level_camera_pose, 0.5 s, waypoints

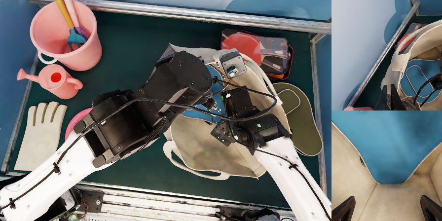R 216 676 144, 11 94 32, 59 -32 74, 97. L 71 408 210, 47 48 74, 48 57 -67, 7. Camera 803, 1 97 25, 100 -1 0
R554669286511594532559468574097 L518602303547548574548557433007

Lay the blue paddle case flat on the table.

R560679288515595526558470576097 L518602303547548574548557433000
